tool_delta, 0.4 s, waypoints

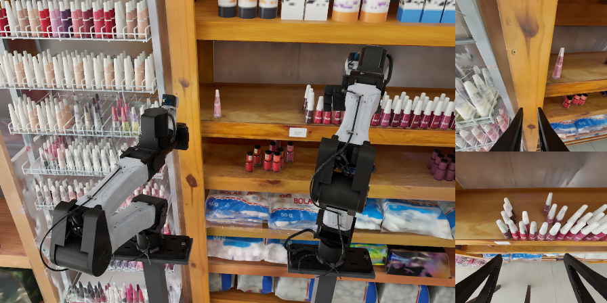R 321 430 947, 5 53 85, 100 2 -7, 95. L -138 513 968, 21 14 97, 98 0 -21, 24. Camera 749, 0 53 85, 100 0 0

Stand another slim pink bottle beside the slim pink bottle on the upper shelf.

R500500500 L382377511495497501499
